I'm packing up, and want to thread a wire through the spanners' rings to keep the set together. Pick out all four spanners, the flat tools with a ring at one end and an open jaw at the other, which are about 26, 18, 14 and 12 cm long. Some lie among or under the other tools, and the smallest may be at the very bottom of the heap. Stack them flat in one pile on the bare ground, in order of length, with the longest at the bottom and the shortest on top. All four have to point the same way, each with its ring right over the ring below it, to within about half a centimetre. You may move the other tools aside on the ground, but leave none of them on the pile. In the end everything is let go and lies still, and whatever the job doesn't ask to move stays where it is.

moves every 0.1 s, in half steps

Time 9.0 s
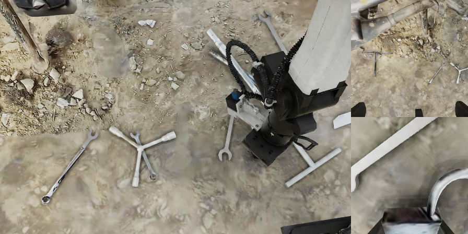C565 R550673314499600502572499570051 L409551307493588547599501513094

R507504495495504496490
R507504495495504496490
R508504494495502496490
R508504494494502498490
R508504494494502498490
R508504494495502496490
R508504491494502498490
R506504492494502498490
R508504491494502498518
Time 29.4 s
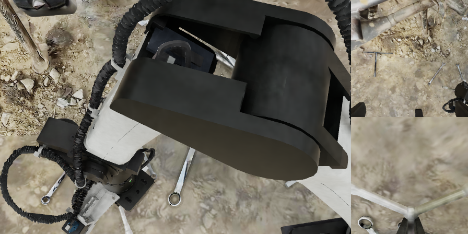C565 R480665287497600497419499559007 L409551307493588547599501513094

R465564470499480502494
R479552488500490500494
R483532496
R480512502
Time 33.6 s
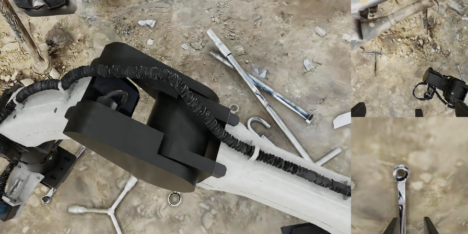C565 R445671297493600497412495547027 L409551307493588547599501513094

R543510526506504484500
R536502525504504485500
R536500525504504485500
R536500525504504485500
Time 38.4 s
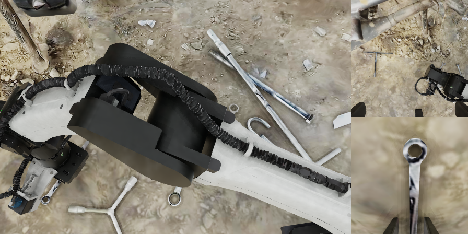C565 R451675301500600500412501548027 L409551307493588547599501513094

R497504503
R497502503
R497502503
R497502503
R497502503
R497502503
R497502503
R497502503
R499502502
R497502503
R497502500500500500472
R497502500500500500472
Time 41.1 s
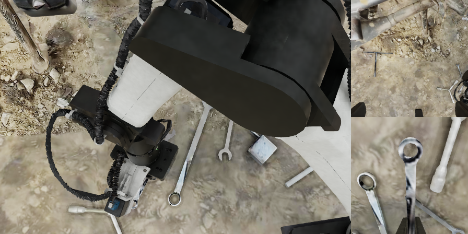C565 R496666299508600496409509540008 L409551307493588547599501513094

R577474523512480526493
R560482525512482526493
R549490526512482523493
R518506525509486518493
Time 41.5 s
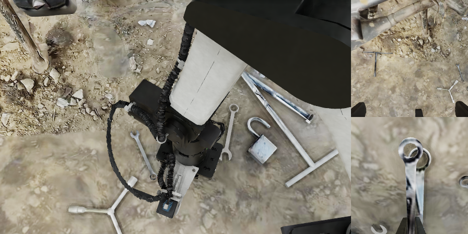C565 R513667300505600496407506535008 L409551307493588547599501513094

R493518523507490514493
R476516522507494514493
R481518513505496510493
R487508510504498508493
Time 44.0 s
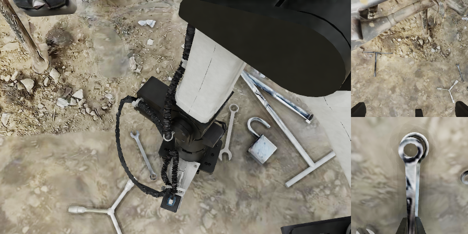C565 R511671304501600499405501532008 L409551307493588547599501513094

R497518503
R497514500
R497510500
R497506500
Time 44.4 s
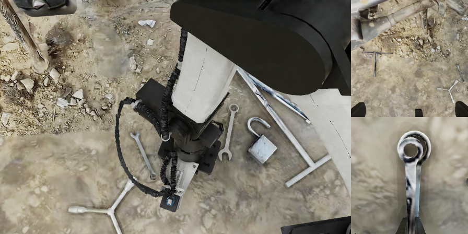C565 R512673304502600498405503532008 L409551307493588547599501513094

R496502502
R496502502
R496502502
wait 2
R497500500500500500527
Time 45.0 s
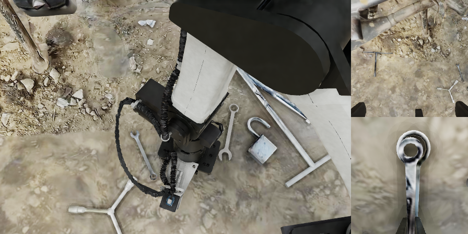C565 R511673304502600498405503532011 L409551307493588547599501513094

R497500500500500500527
R498500499500500500520
hold
R503502497
R503502497
R503472497
R503442497
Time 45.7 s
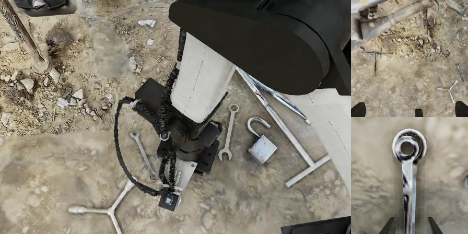C565 R511673305502600499405502532033 L409551307493588547599501513094

R508430499500524500500
R516424503500546500500
R526448509497580500500
R536474510494602500500
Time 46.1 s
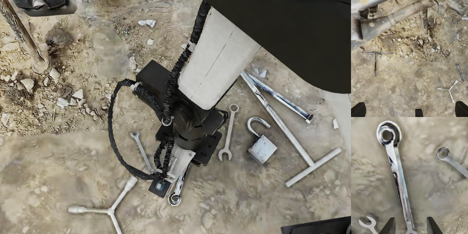C565 R510665308499600501415498552033 L409551307493588547599501513094

R543488508493620499500
R540488505493628502500
R533486510495634503500
R528486513496636505500
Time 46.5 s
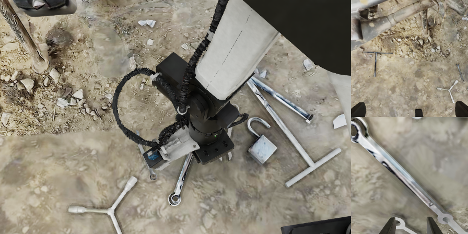C565 R518666310501600499459502591033 L409551307493588547599501513094

R521484518499638507500
R521484518501638508500
R520486520502638510500
R516484524504638511500
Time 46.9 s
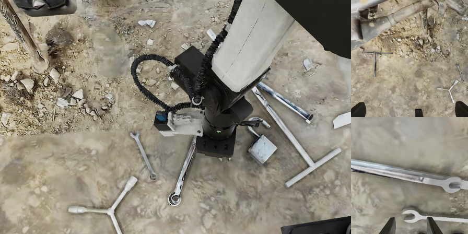C565 R524667312501600498523502597033 L409551307493588547599501513094

R514482527505638512500
R512482529505638512500
R512482529505638512500
R513482532507638511500
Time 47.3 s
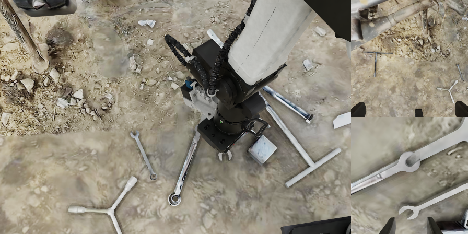C565 R529667316500600499578501563033 L409551307493588547599501513094

R513482532507634511500
R514482530508630509500
R513496524505616507500
R516510519503602503500
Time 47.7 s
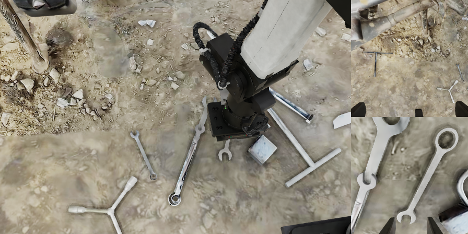C565 R532667319499600500600501509033 L409551307493588547599501513094

R510518519503574503500
R506526518502550501500
R499522517503532503500
R495514519505522504500
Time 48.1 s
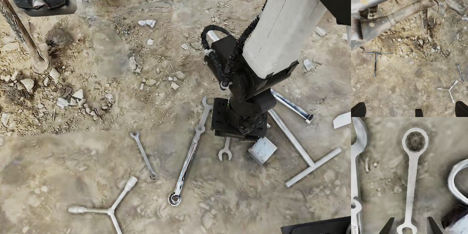C565 R534671320499600500599501485033 L409551307493588547599501513094

R493504515506514502500
R495502512504510501500
R495500509503508503500
R496500507503506503500
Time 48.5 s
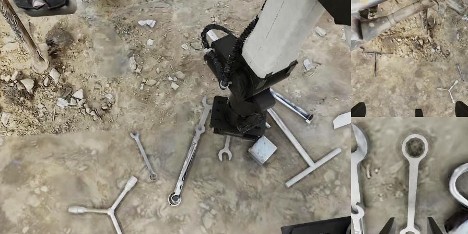C565 R533671321499600501598501482033 L409551307493588547599501513094

R496500505503506503500
R496500505503506503500
R496500505502506501500
R497500503
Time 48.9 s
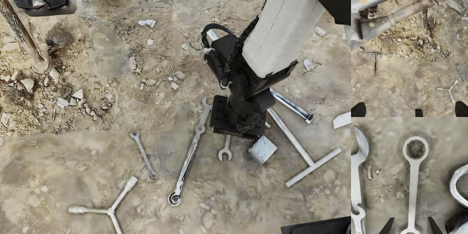C565 R533671322498600501598502482033 L409551307493588547599501513094

hold
hold
hold
R502508504500508500500
R505516507498508499500
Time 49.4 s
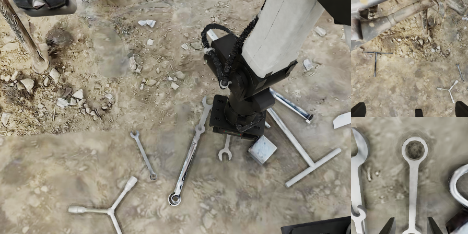C565 R533672322499600501598502479033 L409551307493588547599501513094

R506520508498508499500
R504518508498506499500
R502512507
R499510507
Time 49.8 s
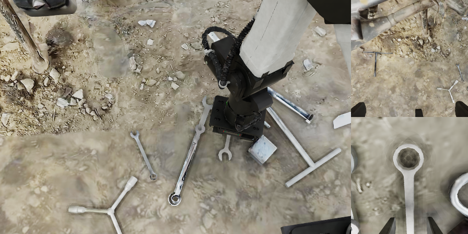C565 R534675322499600499597500477033 L409551307493588547599501513094

R499504504500500500500
R499502504500496500500
hold
hold
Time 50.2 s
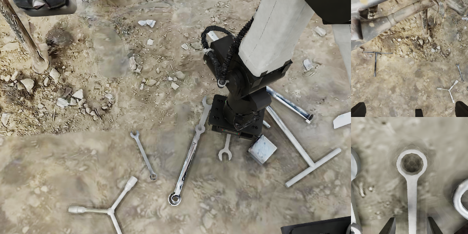C565 R534675323499600500597501477033 L409551307493588547599501513094

R503500497
R503500497
R503500497
R503500497
R503500497
R503500497
R503500497
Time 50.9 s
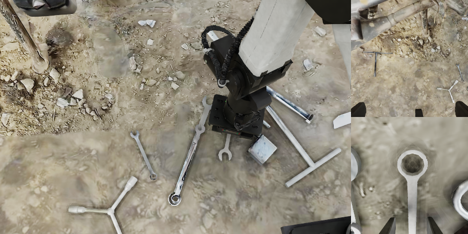C565 R534675323499600500597501478033 L409551307493588547599501513094

R503500497
hold
R501502496
hold
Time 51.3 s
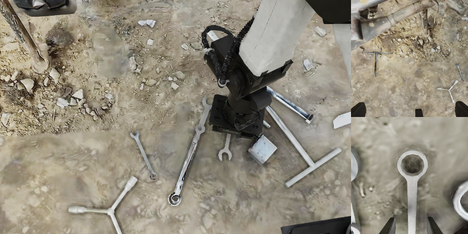C565 R534675324499600500598501478033 L409551307493588547599501513094

R501500496500500500466
R501500496500500500466
R501502496498500499487
R501500496500500500493
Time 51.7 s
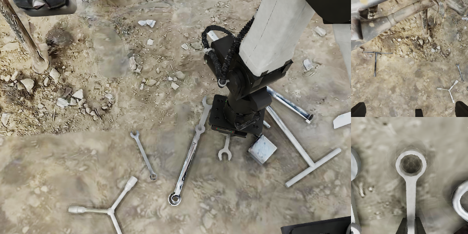C565 R534675323499600500598501478008 L409551307493588547599501513094

R500500497500500500493
R500500497500500500493
R498472499
R499442502502500501493
R493422496502482501493
R485408496503462503493
R478430486502430501493
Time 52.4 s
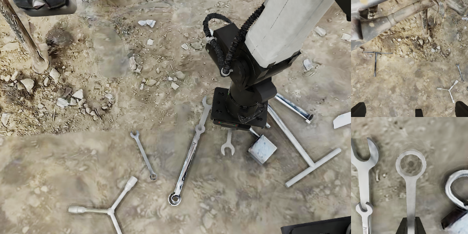C565 R533667325498600502599502487008 L409551307493588547599501513094

R478458471500404497493
R476480454497382495493
R475482452498372493493
R471480463501368496493
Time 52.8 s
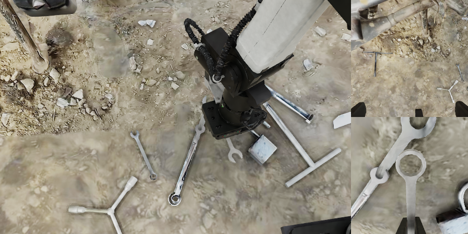C565 R530665318500600499591501541008 L409551307493588547599501513094

R468478470503366497493
R465476476506366500493
R461476481507364501493
R464476480510364501493
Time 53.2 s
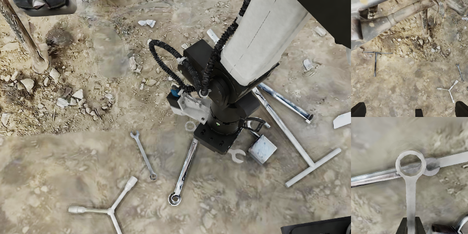C565 R525665313500600498548502588008 L409551307493588547599501513094

R464476480510364501493
R464476480510364501493
R460474485512364502493
R460474485513364503493
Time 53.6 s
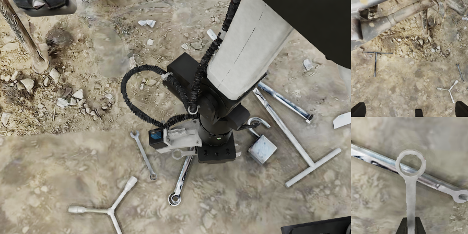C565 R521665308502600498483502599008 L409551307493588547599501513094

R459474484512364505493
R460476485513368506493
R458476488512372507493
R463490487509386505493
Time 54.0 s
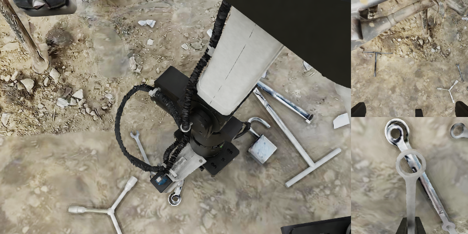C565 R517665303501600499428502569008 L409551307493588547599501513094

R465502489507400504493
R467512496507428504493
R469520500506452502493
R473520504505472504493
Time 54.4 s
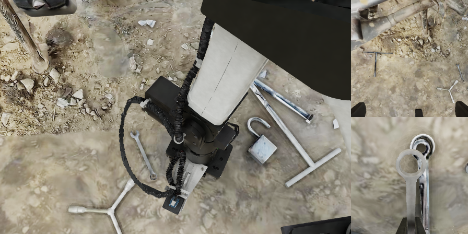C565 R515667302501600500409501541008 L409551307493588547599501513094

R474512506505482504493
R478504508506488505493
R479500506506492505493
R483498504505494504493
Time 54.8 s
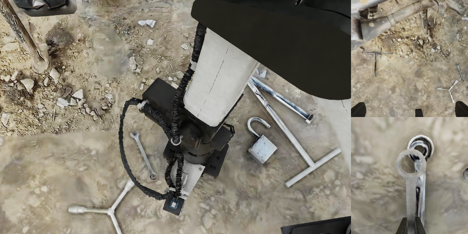C565 R513668302500600501407500536008 L409551307493588547599501513094

R486498501
R489498501
R489498501
R489498501
R489498501
R489498501
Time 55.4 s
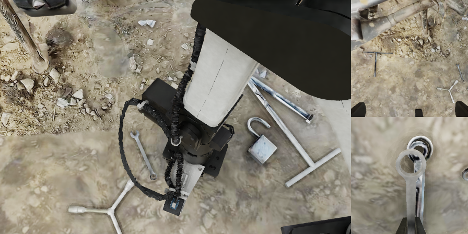C565 R513668302500600501406499535008 L409551307493588547599501513094

R489498501
R492498504
R493498505
R496498505
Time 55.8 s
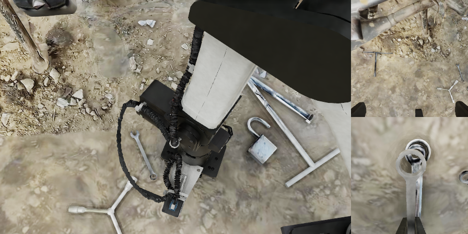C565 R512668302499600501406499534008 L409551307493588547599501513094

R496498505
R496498505
R496498505
R496498505
R496498505
R497498503
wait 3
R497508497498500499493
R492516494498496499493
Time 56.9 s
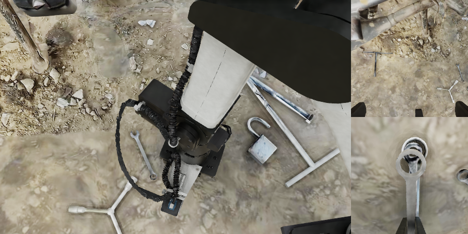C565 R511668303499600502406498534008 L409551307493588547599501513094

R491522495497496497493
R495524493
R498518496
R500514497497500497493
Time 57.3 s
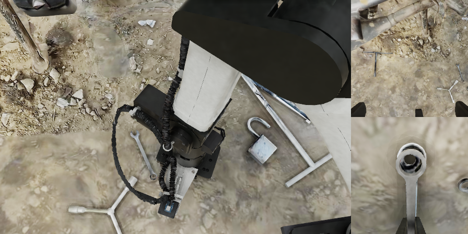C565 R510671302500600501405500533008 L409551307493588547599501513094

R500510497
R501506498
R504504495
R507504495
R507504495
R507504495
R505504494
R507504495
R507504495
R505502494
R505502494
R505502494
R507502495
R508492494500500500493
R508482494
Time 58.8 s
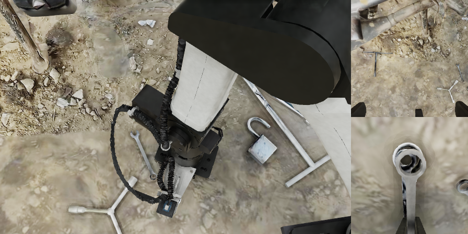C565 R510672302500600501405500532008 L409551307493588547599501513094

R509482492
R505482494
R501488498
R496494502
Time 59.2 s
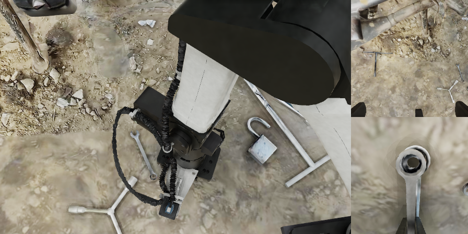C565 R511672302501600501405501532008 L409551307493588547599501513094

R496496502
R496498502
R499500502
hold
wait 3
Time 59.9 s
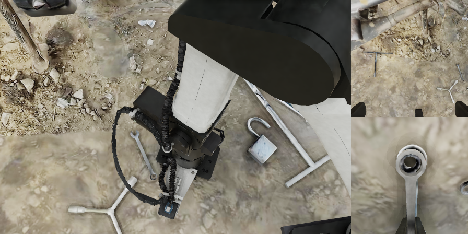C565 R510672302500600501405500532008 L409551307493588547599501513094

hold
hold
hold
R503500497
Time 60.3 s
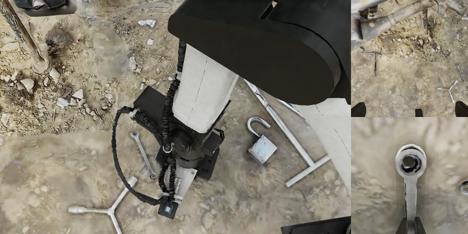C565 R510672302500600501405499532008 L409551307493588547599501513094

hold
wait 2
R501500498498500499527
R501500498498500499527
R501500498498500499519
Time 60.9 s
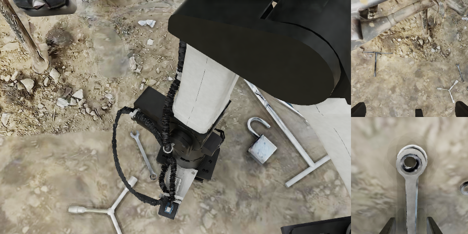C565 R510672302500600501405499532033 L409551307493588547599501513094

hold
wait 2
R501470498
R503442497498504499500
R490430505500528500500
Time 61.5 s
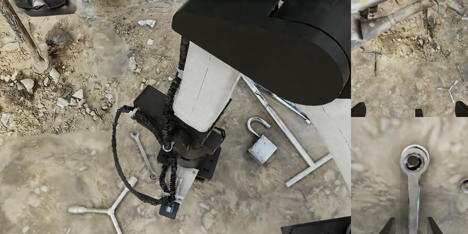C565 R510669302500600501406500533033 L409551307493588547599501513094

R477428512500552503500
R484464507495584496500
R492496501492606491500
R487502500494622492500
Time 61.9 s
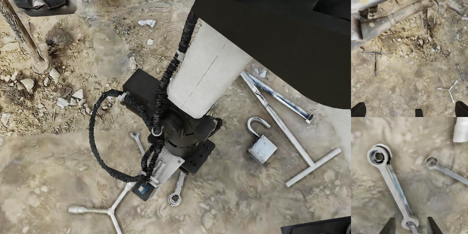C565 R506664304500600501424499565033 L409551307493588547599501513094

R487506500492632494500
R484506500492636494500
R481502504494640495500
R475502505494642498495
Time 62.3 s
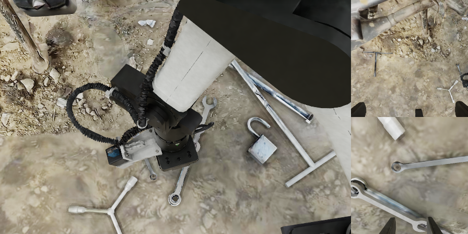C565 R502664306501600500478500597032 L409551307493588547599501513094

R476502503496642499495
R475502502496642499500
R472502502496642499500
R471502504497638500500
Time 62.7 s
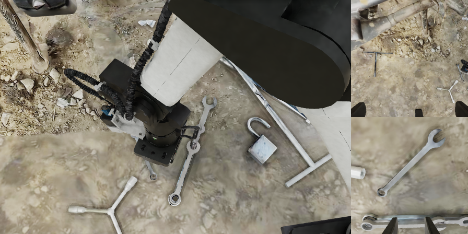C565 R498664309501600501543499590029 L409551307493588547599501513094

R472502505497634500500
R475512502498618499500
R475520502498604499500
R473528501499572502500
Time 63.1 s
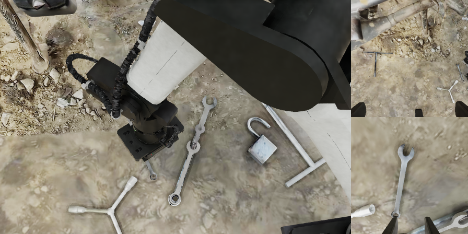C565 R493665310500600501583499556029 L409551307493588547599501513094

R473530504500546503500
R477526502502524504500
R478520505502514504500
R479512506503508505500
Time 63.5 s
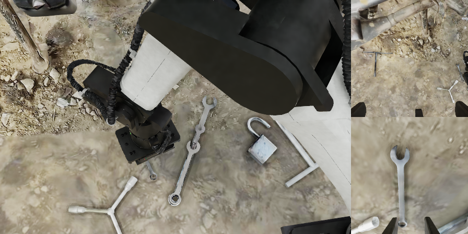C565 R492669309502600500590498545029 L409551307493588547599501513094

R479506509502506507500
R481504510502504507500
R482504509502504507500
R482504509503504505500
R482504509503504505500
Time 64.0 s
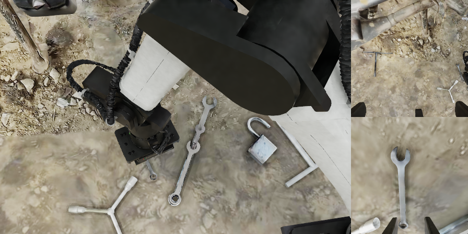C565 R492669309502600500590498544029 L409551307493588547599501513094

R482504509503504505500
R482504509502504507500
R482504509502504507500
R482504509502502507500
R482504509503502505500
R482504509503502505500
R482504509503502505500
R482516506500504503500
R482530503500504500500
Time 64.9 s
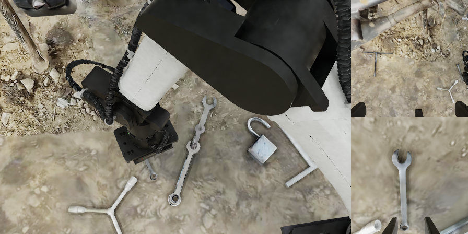C565 R491670310501600501590499543029 L409551307493588547599501513094

R482536503
R486534501498504499500
R486526504
R484520507
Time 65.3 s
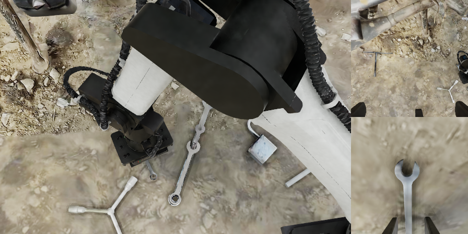C565 R489675310503600500590498543029 L409551307493588547599501513094

R492510504500502500500
R497504500500500500500
hold
R501504498
R501504498
R501504498
R503504497
R501502498
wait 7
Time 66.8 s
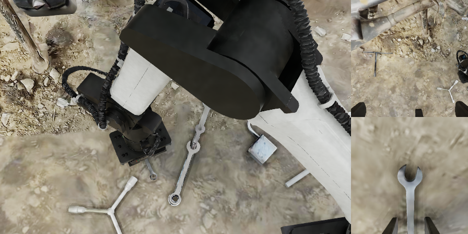C565 R489675310503600500591498542029 L409551307493588547599501513094

R501502498500500500471
R501502498500500500471
R503502500500500500491
R503502500500500500494
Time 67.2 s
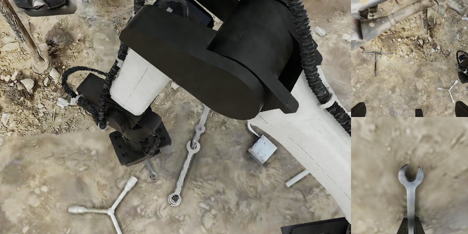C565 R489676310502600500590498543006 L409551307493588547599501513094

R503502500500500500494
R503502500500500500494
R499474502
R493446505502500504494
R495426503
R495406503
R507404495502522507494
R525414482504542508494
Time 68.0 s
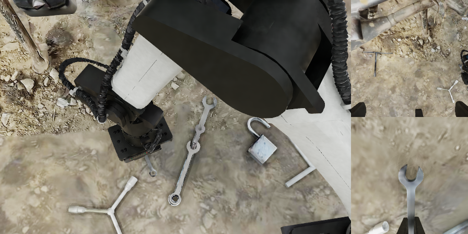C565 R490667309501600500592498539006 L409551307493588547599501513094

R558440460500568506494
R567460452501584508494
R556468456502590513494
R541470464507590516494
